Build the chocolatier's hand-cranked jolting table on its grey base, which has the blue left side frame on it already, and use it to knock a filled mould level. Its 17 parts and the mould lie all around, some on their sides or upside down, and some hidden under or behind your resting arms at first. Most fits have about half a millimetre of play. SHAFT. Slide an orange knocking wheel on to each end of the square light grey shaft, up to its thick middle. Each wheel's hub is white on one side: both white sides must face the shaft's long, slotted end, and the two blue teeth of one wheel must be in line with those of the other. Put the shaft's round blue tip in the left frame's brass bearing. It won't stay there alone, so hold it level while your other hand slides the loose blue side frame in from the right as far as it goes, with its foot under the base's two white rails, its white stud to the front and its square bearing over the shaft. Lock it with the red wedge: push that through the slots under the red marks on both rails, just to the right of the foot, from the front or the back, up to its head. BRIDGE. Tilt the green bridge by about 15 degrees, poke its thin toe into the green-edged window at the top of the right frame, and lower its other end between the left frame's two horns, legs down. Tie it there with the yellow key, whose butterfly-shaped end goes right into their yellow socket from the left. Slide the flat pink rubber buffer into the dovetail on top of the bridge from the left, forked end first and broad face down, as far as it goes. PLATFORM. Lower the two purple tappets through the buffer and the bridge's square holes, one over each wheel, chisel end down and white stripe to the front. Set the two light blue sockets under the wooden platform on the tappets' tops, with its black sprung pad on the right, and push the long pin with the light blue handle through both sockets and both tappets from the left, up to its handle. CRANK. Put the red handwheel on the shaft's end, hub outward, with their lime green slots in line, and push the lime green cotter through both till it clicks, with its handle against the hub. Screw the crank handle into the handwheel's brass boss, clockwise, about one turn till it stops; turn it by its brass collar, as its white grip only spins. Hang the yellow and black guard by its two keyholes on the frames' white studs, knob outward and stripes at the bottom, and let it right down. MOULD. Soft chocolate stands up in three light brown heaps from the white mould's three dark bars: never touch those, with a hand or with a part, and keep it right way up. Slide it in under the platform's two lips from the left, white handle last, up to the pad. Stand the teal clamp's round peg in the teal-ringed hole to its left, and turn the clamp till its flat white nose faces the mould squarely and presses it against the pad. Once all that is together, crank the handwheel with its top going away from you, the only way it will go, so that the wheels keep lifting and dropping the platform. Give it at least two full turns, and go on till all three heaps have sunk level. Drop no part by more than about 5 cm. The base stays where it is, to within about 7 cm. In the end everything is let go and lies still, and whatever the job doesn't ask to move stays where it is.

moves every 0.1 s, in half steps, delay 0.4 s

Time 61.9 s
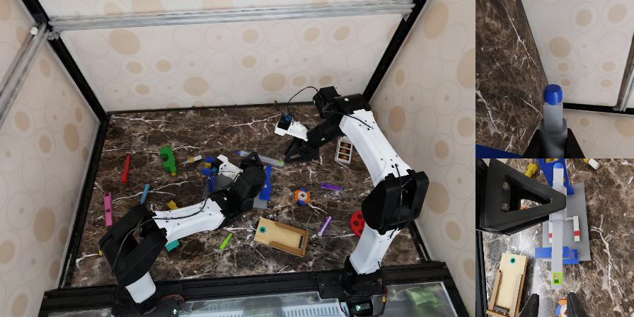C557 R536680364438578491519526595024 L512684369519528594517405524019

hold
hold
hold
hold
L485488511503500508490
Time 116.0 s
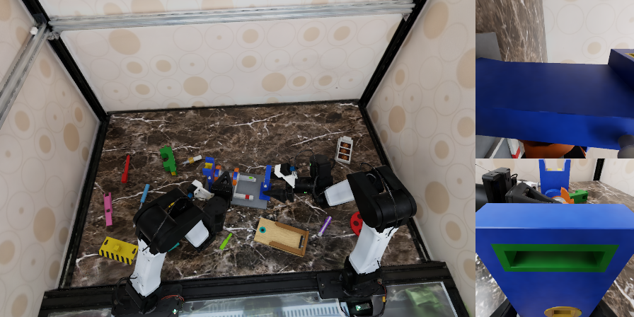C557 R522716361405527517518501598052 L490713368516513598502401512020

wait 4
R496502498
R490502497
R488502499
R486502501
R486502501
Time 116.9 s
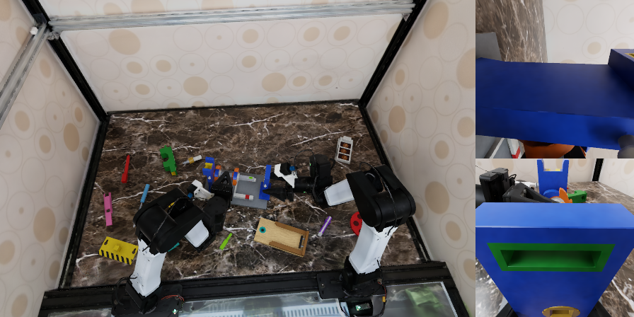C557 R522716361405527517518500598052 L490713368516513598502401512020

R486502503
R486502503
R486502505
R488502505
R492502505
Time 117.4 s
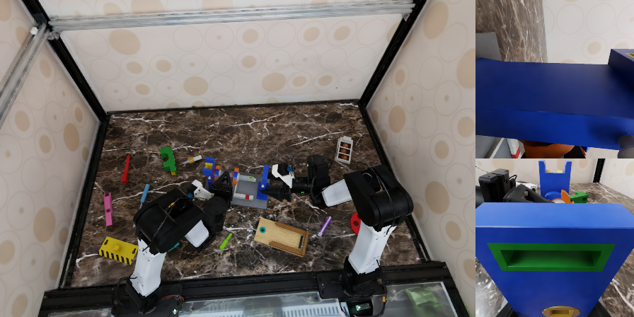C557 R519716361405526517517500599052 L490713368516513598502401512020

R494502506
R496502504
R496502504
R498502504
R498502504
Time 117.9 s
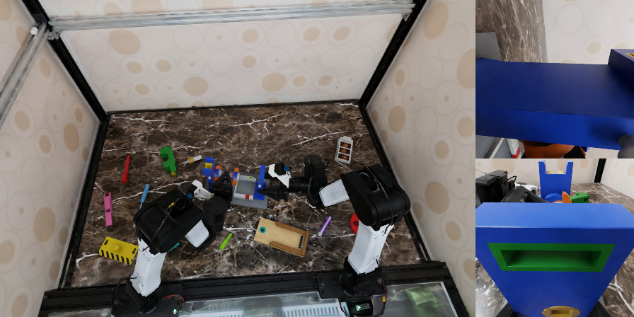C557 R517716361405526517517500599052 L490713368516513598502401512020

R498502504
R498502504
hold
hold
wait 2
R498502502
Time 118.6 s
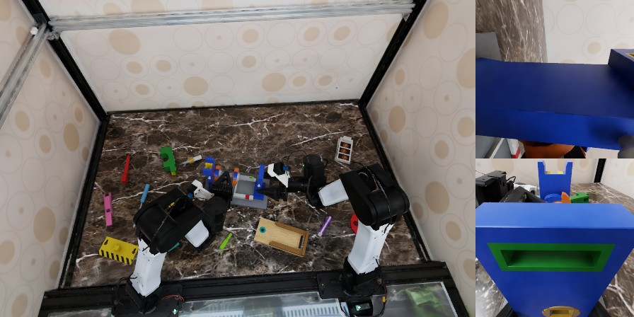C557 R516716362405526517517500599052 L490713368516513598502401512020

R496504502
R492504501
R490504501500498500490
R486502501
R484502501
R486502501
R486502501
R486502501
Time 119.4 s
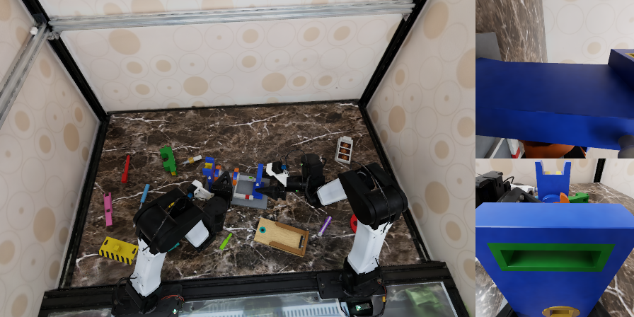C557 R515716362405526516517501599052 L490713368516513598502401512020

R488502501
R488502501
R486502503
R488502501
R490502501
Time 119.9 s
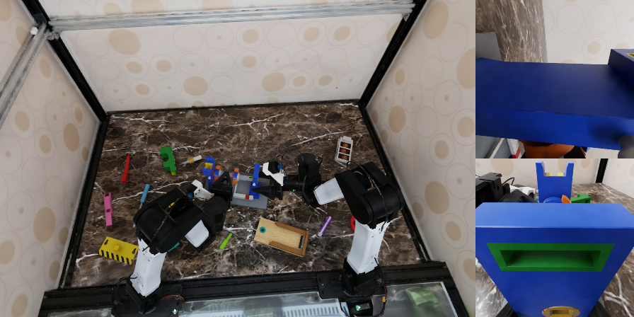C557 R512716363405527516516501599052 L490713368516513598502401512020

R492502501
R494502502
hold
hold
hold
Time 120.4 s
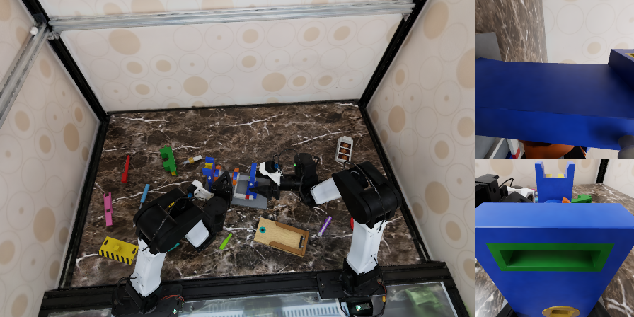C557 R510716363405527516516501599052 L490713368516513598502401512020

hold
L500500500500500500514
L500500500500500500513
L499500492500500500512
L501498482
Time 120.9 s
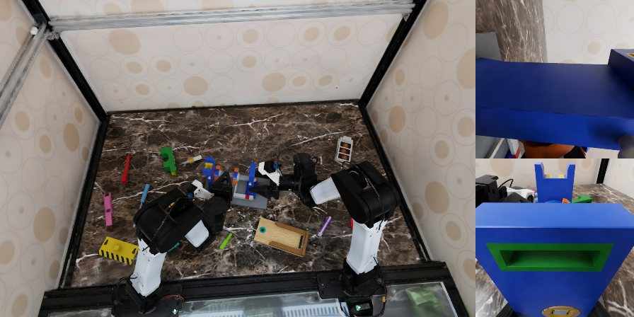C557 R509716363405526515516501599052 L490713368516513598502401512020

L502498466
L499498454
L499494452
L504484466
L504482470
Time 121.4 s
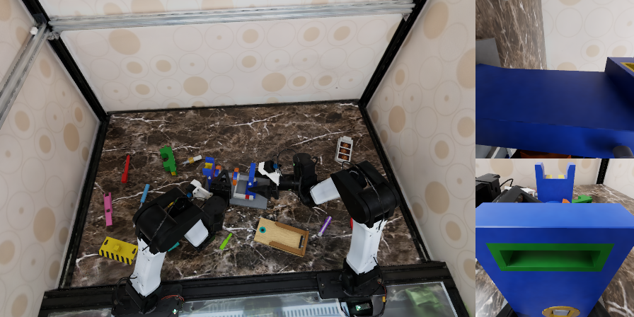C557 R509716363405526515516501599052 L488713368515512598502401512031

L504482472
L504484468
L504484470
L504484470
L504484470
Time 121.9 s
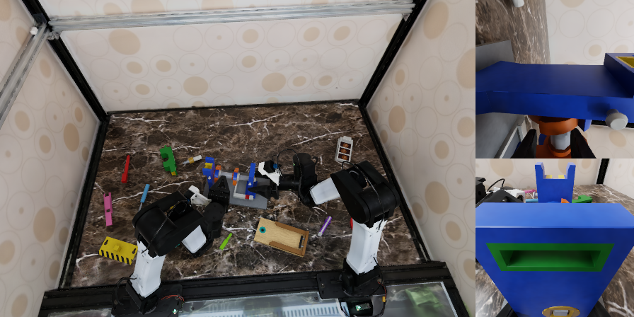C557 R509716363405526515516501599052 L487714362514514598504401513032

L506484476
L505484482500502494500
L505486486500502494500
L505488486
L507494486
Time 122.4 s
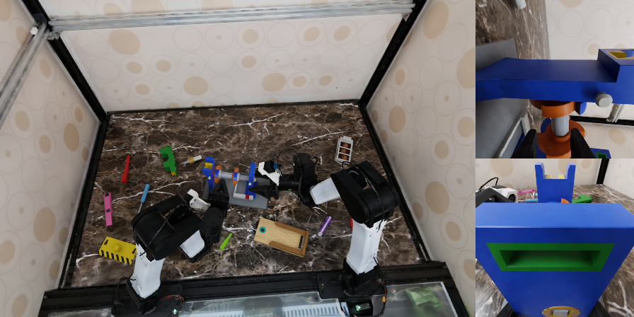C557 R509716363405526515516501599052 L487713359514514598505401513032

L507496486
L505496488
L503500492
L500504496
L500506498
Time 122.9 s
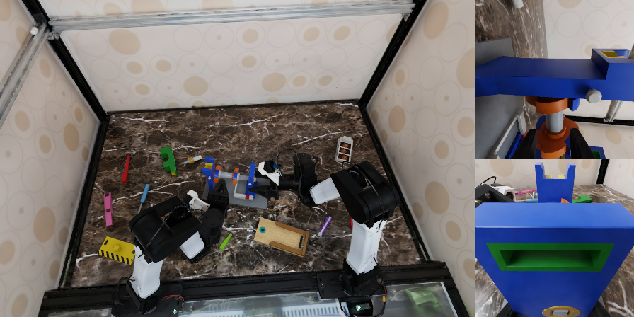C557 R509716363405526515516501599052 L487712358515512598502401512032

L500504500
hold
hold
hold
hold
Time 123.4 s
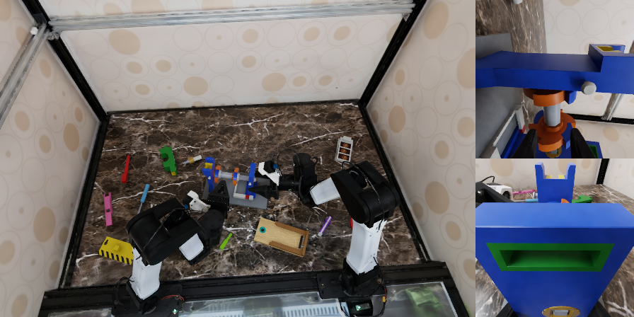C557 R509716363405526516516500599052 L487711357516513598502401513032

R498502500
R496502502
R492502501
R488502503
R484502505
R478502504
R478502504
R476502506
R476502506
R477502506
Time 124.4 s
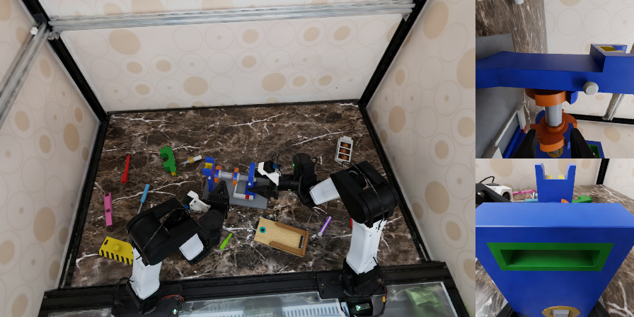C557 R508716363405526516516500599052 L487712357515513598502401513032

R477502506
R477502506
R477502506
R477502506
R476502506
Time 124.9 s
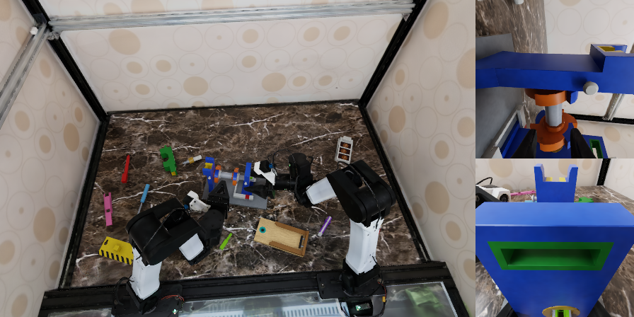C557 R505716363405526516516500599052 L487712357515513598502401513032

R477502506
R480502505
R482502505
R486502505
R486502505
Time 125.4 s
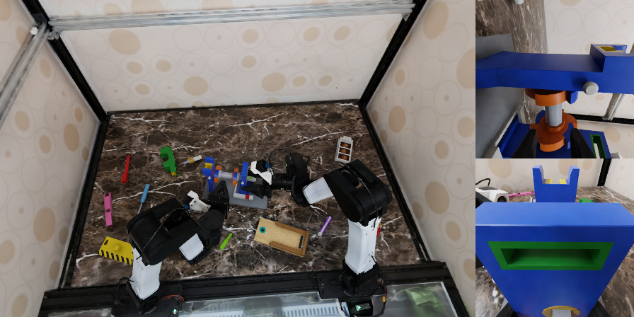C557 R502716364405526516516500599052 L487712357515513598502401513032

R490502503
R490502503
R490502503
R490502503
R490502503
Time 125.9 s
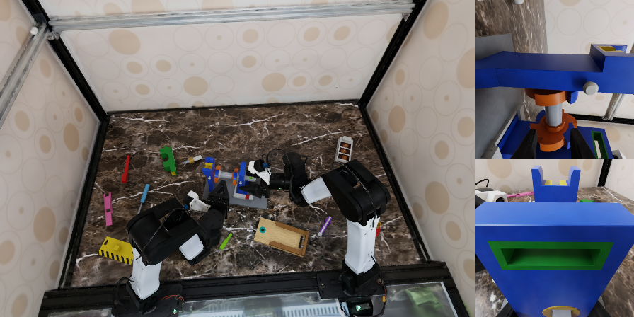C557 R501716364405526516516500599052 L487712357515513598502401513032

R490502503
R490502505496502500490
R488500505494500502490
R486500503498500502490
R484498499502500502490
R486496497
R486496493506500502490
R486494495
R488492497502498502490
R490496499498498500490
R494500504494498500490
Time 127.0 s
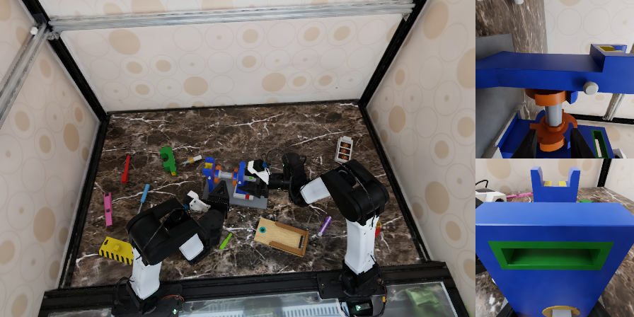C557 R501716364405526516517500599052 L487712357515513598502401513032

R494500504
R496500502496498500490
R498502500
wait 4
R498502500498500500514
R498502500498500500511
R506500498498500500510
R512488495
R522478496
